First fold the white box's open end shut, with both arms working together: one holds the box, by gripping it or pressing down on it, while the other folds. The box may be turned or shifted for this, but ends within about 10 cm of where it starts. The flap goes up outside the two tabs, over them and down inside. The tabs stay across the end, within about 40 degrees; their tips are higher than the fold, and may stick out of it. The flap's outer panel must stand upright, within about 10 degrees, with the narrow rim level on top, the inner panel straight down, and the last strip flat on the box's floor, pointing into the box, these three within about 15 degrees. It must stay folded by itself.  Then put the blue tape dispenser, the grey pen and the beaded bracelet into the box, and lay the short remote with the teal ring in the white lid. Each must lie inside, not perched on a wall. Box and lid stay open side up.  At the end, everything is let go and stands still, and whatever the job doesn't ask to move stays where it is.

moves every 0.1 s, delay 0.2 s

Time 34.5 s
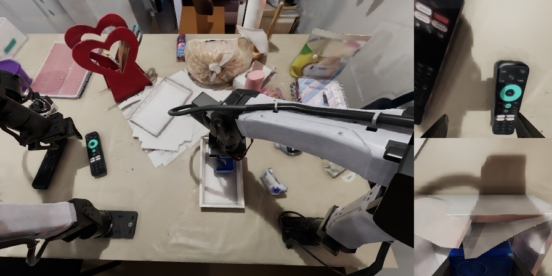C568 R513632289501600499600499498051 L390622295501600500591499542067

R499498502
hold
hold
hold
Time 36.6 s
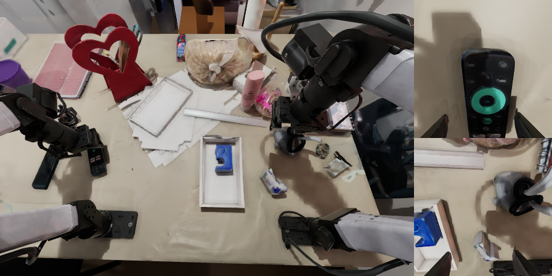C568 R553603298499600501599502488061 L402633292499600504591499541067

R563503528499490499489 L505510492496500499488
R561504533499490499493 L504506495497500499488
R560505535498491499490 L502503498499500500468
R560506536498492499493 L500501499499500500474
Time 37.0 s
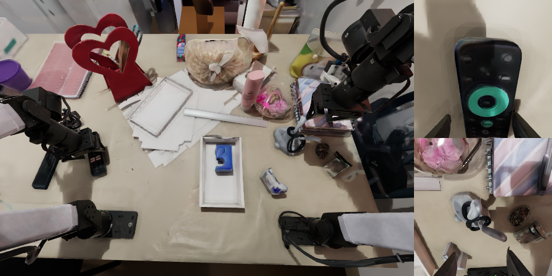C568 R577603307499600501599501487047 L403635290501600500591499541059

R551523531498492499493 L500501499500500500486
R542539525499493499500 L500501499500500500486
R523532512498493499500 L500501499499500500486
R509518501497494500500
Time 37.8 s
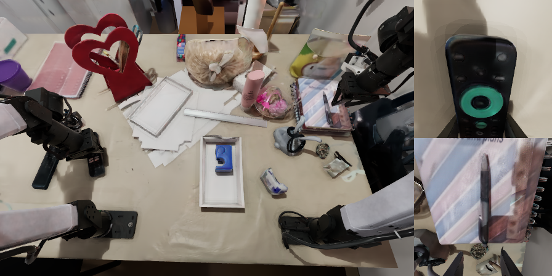C568 R601613323499600501600501491036 L403635290501600500591499541044

R499505496498498500500
R499505496
R499504497
R499503498
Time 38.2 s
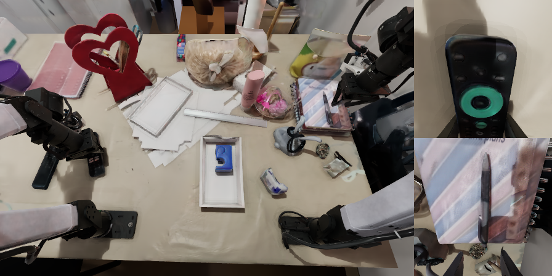C568 R601613322499600500600501493036 L403635290501600500591499541044

R499502499
R499502499
hold
hold
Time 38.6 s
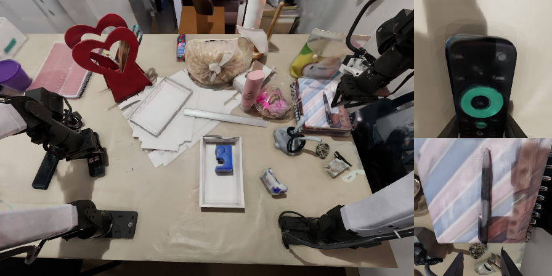C568 R601614322499600499600501494036 L403635290501600500591499541044

hold
R501512498500502500500 L499488503
R501524496500504500500 L497475506
R501534495499504500500 L500453514501502500490
R502537498499503500500 L501434526506503502490
R502525499499503500500 L520445536509516502490
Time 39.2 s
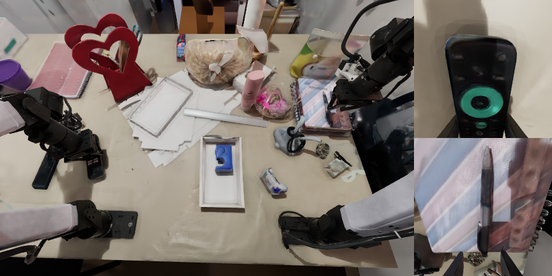C568 R601619322499600500600501494036 L404632288503600494591500541044

R501512497498503500500 L539462540510528502490
R502501499 L553478543507536500490
R502500500 L556484545505539500490
R502500500 L555489550504540499490
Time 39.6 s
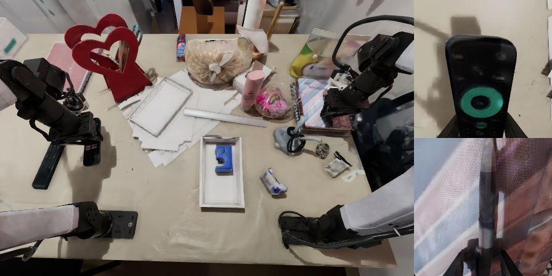C568 R601627321499600499600501493036 L413619297501600496598500522044

R502500499 L555489551504542499490
L552490555504536499490
L551492557504531498490
R502500500500501500493 L548495560504525498490
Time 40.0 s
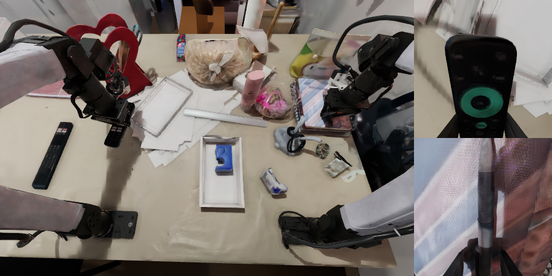C568 R601627321499600499600500492036 L432619312500600496598500480044

R501500500500500500493 L546497561504522498490
R500500500500500501491 L535509548504517498490
R499500500500500501494 L525520534504513498490
R499500500500500501473 L513520519503508498490
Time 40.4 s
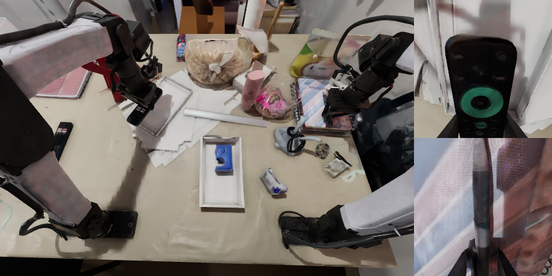C568 R601627321500600499600500491028 L448622330499600496590499456044

R500500500500500501475 L508515515504505498490
R500500500500500500485 L505507512504504498490
R500500500500500500485 L504507507502503499490
R500500500500500500485 L502505503500503499490
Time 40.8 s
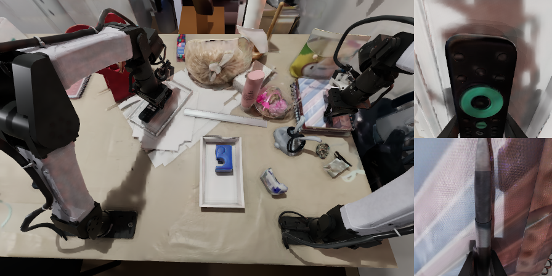C568 R602627321500600499600500491015 L452631336499600498587499450044

L502502502
L502499502501503499490
L502499502501503499490
L502499501
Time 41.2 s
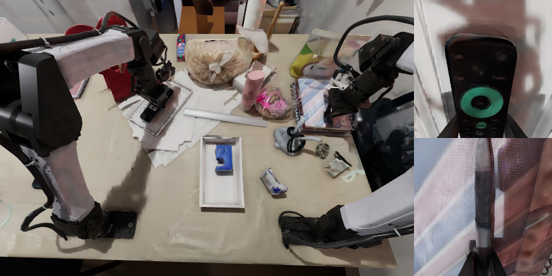C568 R602627321500600499600500491015 L452633337500600498587499450044

L502499501
hold
hold
hold
R501486504 L501499500500500500517
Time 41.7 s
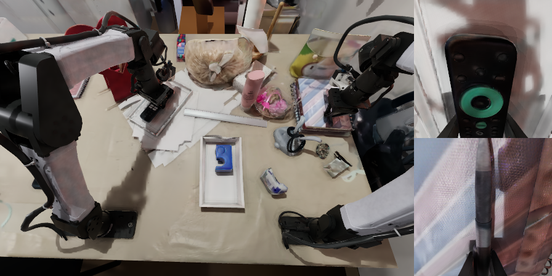C568 R602627321500600499600500491015 L452633338500600499586500448044

R502472507 L500499500500500500517
R501447511 L501486504500500500512
R500427515505500499490 L502472507
R476439496506500498490 L502451505
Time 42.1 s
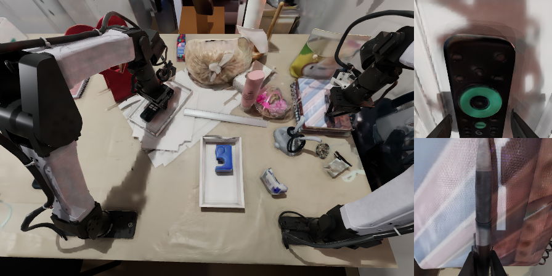C568 R601623320499600495600501491015 L452633337500600498585499448059

R453460477506499498490 L502437502504499499500
R433477457504499499490 L497444479504499498500
R428482452504500500490 L494450463507499497500
R430488453504503500490 L490455448507499498500
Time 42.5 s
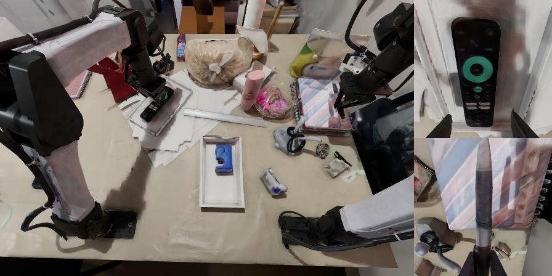C568 R593608316500600496600500491015 L452622335498600493585498447060

R430492457504504500490 L490461445506499498500
R429497459503504500490 L490468446504498498500
R429499461503504501490 L489472446503497499500
R430503464503504501490 L488472443503496499500
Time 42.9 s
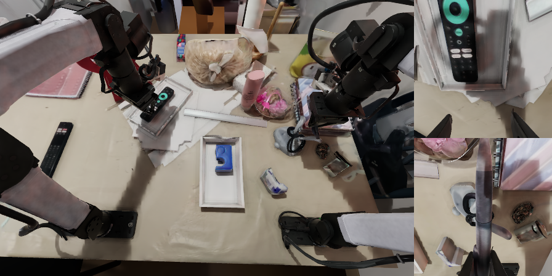C568 R569606300501600496600499496015 L449610317499600496584499445060

R430506465503504501490 L487472440503496499500
R429508466503504502490 L491479461503496499500
R429509466502504502490 L495487482503496499500
R429512467501504501490 L498496496501496499500
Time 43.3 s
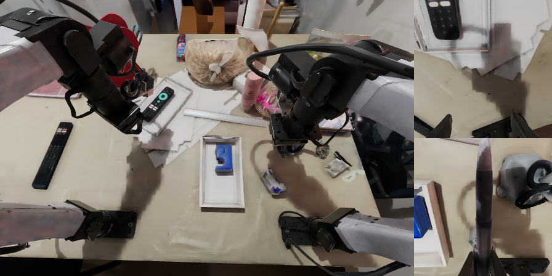C568 R545609288502600498600498501015 L445602299499600498583499445060

R429514467500503501490 L498498497500496500500
R426511470501503502490 L499497498501496500500
R423506472502502504490 L499497498501497500500
R440512479502503504490 L499497498
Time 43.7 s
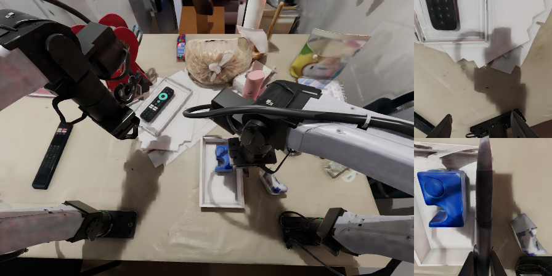C568 R522615276504600498600496505015 L444601296500600498584499445060

R458519484502503503490 L499497498
R479524492501503503490 L499497499
R490528495501502502490 L500498499
R501530495
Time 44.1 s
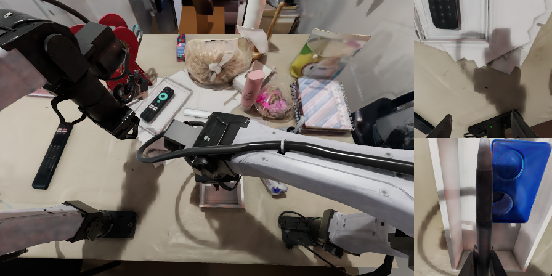C568 R504622270501600499600499504015 L444600296500600499585499447060

R503530494
R501523495
R498517496
R498509497
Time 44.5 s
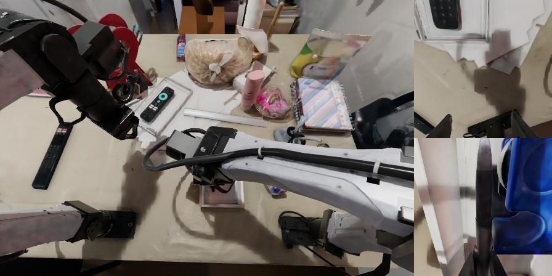C568 R503633270500600500600500502015 L444600296500600500585500448060

R498504497
R499501496
R498500497
R498500497
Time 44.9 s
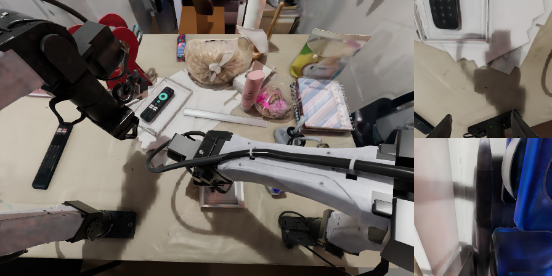C568 R503636270501600500600499502015 L444600296500600500585500448060

R498500497
R498500497
R499500497
hold
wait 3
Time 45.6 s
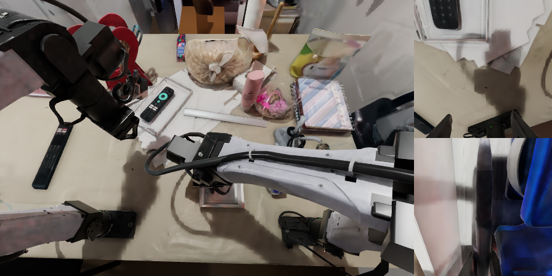C568 R502636269501600500600499503015 L444600296500600500585500448060

R500500500500500500514
R500499500500500500509
R500499500500500500506
hold
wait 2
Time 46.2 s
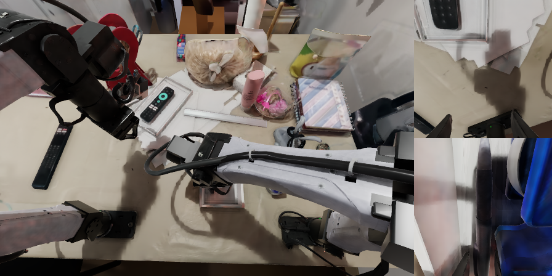C568 R502636269501600500600499503024 L444600296500600500585500448060

hold
R498486502
R495473503
R491447507
R486427510502500505500
R503428512503509507500
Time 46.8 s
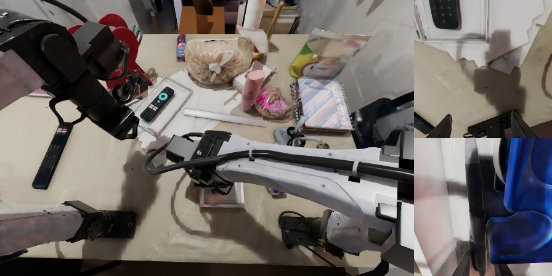C568 R504633268505600497600495503024 L444600296500600500585500448060

R520436513505517508500
R545456514504530506500
R558471517503539505500
R568484516502544502500
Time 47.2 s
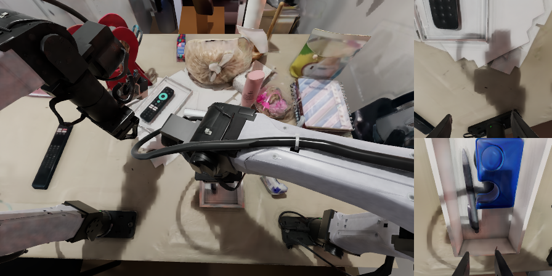C568 R508613270503600498600497494024 L444600296500600500585500448060

R568489515500545501500
R566491515501546501500
R566491515501546501500
R566492514501545501500
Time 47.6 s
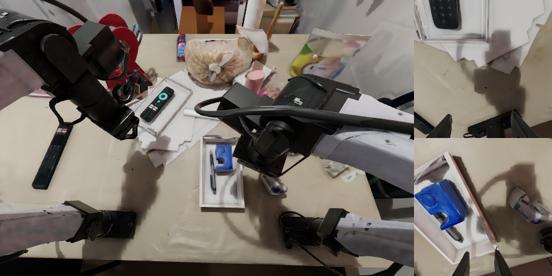C568 R530608276501600500587499451024 L444600296500600500585500448060

R566494514500545501500
R562496513500544502509
R557498511500543503509
R553500510500542504518
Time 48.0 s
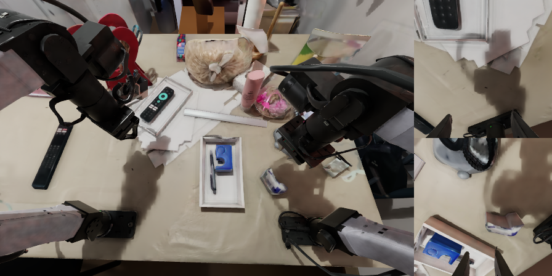C568 R553606282500600500551500414026 L444600296500600500585500448060

R551500510500542504514
R549501511501542505519
R548503514501543505513
R548504516501543505519
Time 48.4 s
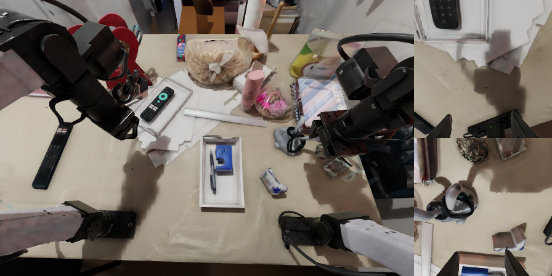C568 R572606286499600501505501400048 L444600296500600500585500448060

R548504517501543505513
R541510516502538504514
R534517515504533504508
R520532511502521503500
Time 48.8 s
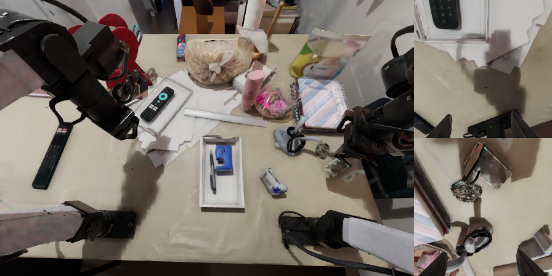C568 R589609289496600501459499409072 L444600296500600500585500448060

R508546504499511503500
R500535498498505503500
R500516495498503503500
R501502498
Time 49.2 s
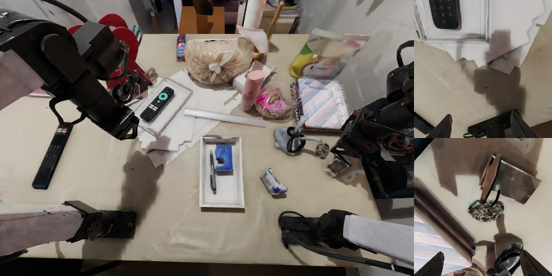C568 R596620294496600505441502419077 L444600296500600500585500448060

hold
hold
hold
hold
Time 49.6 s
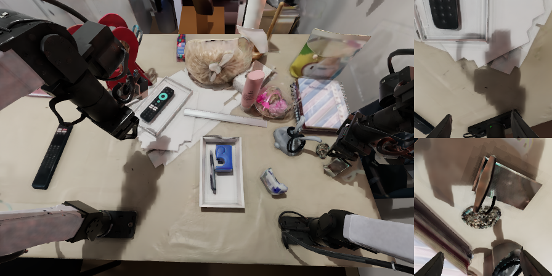C568 R595622293494600504441500420077 L444600296500600500585500448060

hold
hold
hold
hold
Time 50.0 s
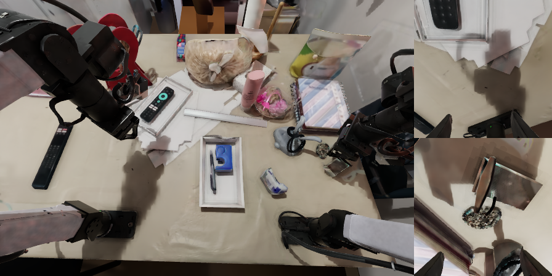C568 R596622293494600505440500420077 L444600296500600500585500448060

R501506499
R502512498
R501521496
R501527495
R500529495
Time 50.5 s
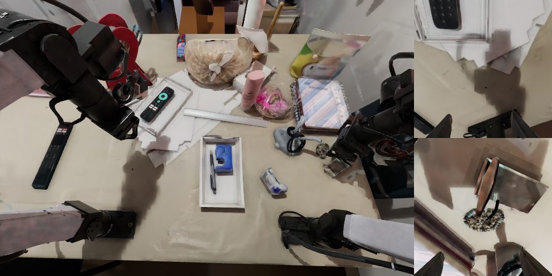C568 R596625294494600506439501421077 L444600296500600500585500448060

R499528496
R499523499
R500518500
R500511500
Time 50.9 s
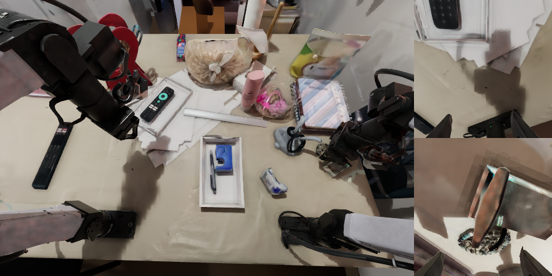C568 R597634293494600506438501421077 L444600296500600500585500448060

R499505499
R499502499
R499502499
R499502499
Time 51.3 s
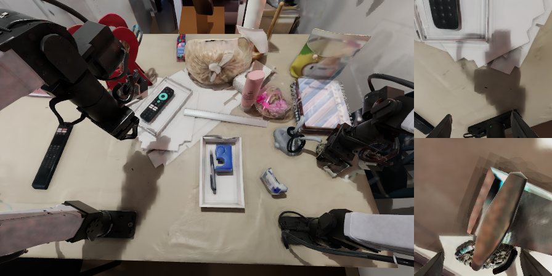C568 R597637294494600506438501421077 L444600296500600500585500448060

R499502499
R499502499
R499502499
R499502499
R499502499499498500493
R499502499499498500493
R499502499
R500502499
R500502499
R500502499
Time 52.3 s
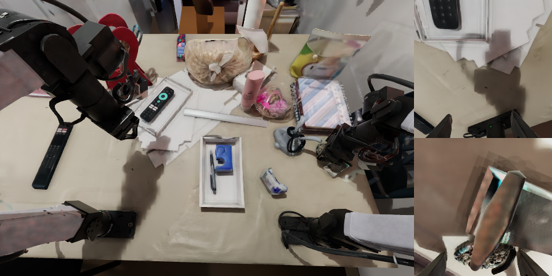C568 R597637293493600506438500421071 L444600296500600500585500448060

R500502499499499500473
R500502499499500500473
R501502500500500499485
R501502500500500499486
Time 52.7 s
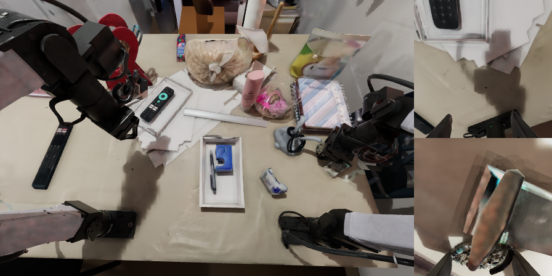C568 R596637293492600505439500421059 L444600296500600500585500448060

R501502500499500499486
hold
R501502500
R501502500
R501502500
R501502500
R501502500
R502502500
R502502500
R502497502
R502492504
R502477507
R502462511
R505439515503500498489
R508422518506501497500
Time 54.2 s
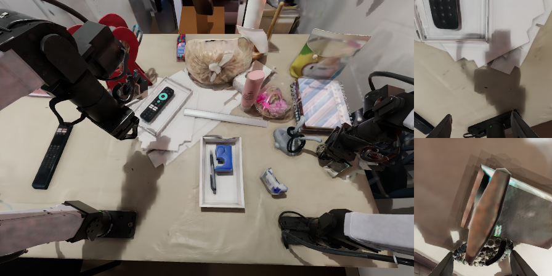C568 R596635292491600502439496421052 L444600296500600500585500448060

R500422513508491496500
R490431505509482496500
R500500500500500500500
R500500500500500500500
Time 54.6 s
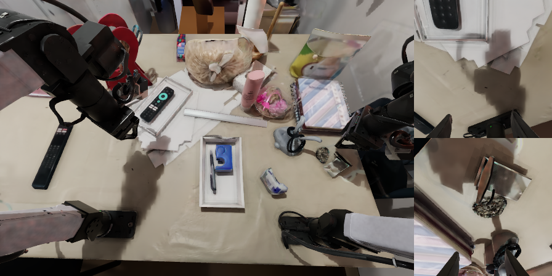C568 R596614294490600500442494419045 L444600296500600500585500448060

R498503494496502501500
R497491496
R500491502
R501490502
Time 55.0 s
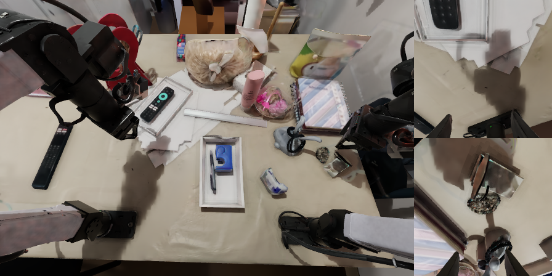C568 R595615293489599497445492417045 L444600296500600500585500448060

R501490502503501499500
R500490502503501499500
R501491503503501499500
R501492503503501499500
R501495502
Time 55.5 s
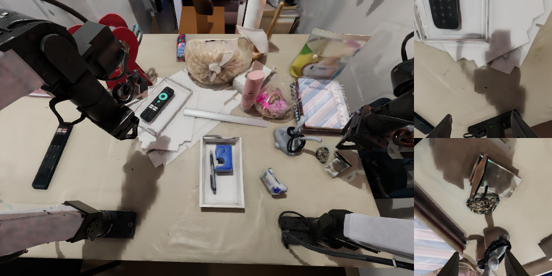C568 R594614293489599497445492417045 L444600296500600500585500448060

R500497501
hold
hold
hold
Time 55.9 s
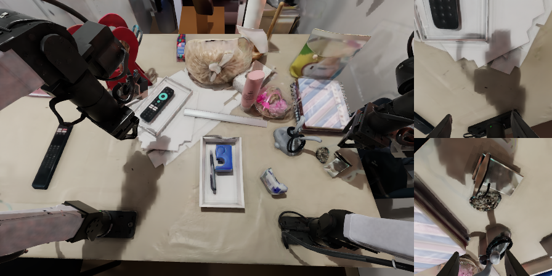C568 R595612293490600500445494417045 L444600296500600500585500448060

hold
R500508496501505498513
R500515493501511497513
R499530486501517496525
R500542482499522495519
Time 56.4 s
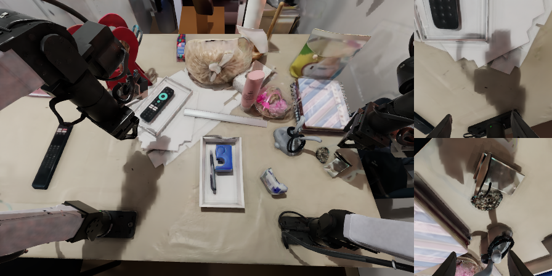C568 R595612294491600502442497418054 L444600296500600500585500448060

R500547482497517496509
R500547485495511497500
R500543488495505499500
R499542489494502499500
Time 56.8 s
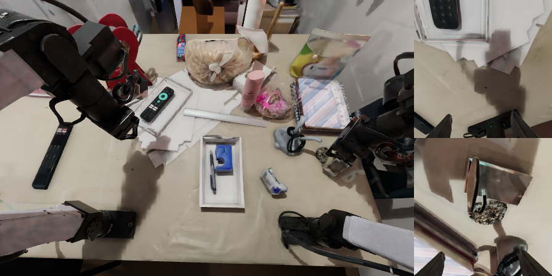C568 R595623292496600509429503430075 L444600296500600500585500448060

R499537490493500500500
R499532490493500500500
R499523490494500500500
R498517489494500500500
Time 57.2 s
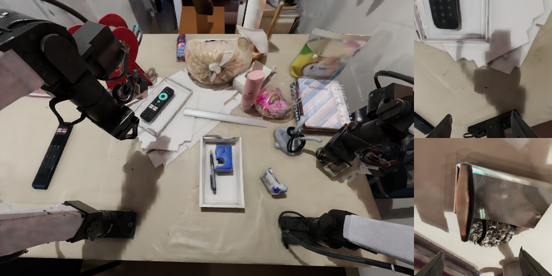C568 R596632293497600509427504432075 L444600296500600500585500448060

R498513489495499500500
R498513489495499500500
R498513489495499500500
R498513489495499500500
R499510492496499499500
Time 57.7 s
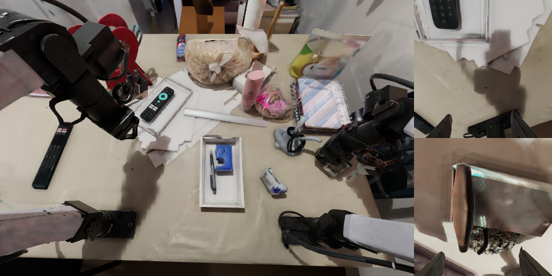C568 R595634292497600508427503432075 L444600296500600500585500448060

R500505496
R500502498
hold
hold
